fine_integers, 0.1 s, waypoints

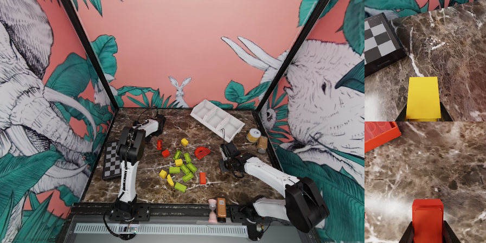R 237 -200 59, 31 6 -95, 18 -98 0, 31. L 433 324 62, 19 73 -66, 96 -27 -1, 31. Camera -113 53 894, 63 0 -77, 1 -100 1
23699,-20027,5949,-30610,-2848,-4953,3056,43336,32373,6231,-19778,-14871,-8832,3057

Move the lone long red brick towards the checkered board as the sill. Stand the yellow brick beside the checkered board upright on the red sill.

28750,-18663,6237,-30813,-1675,-5206,0,41923,32386,8264,-21857,-15518,-7080,0
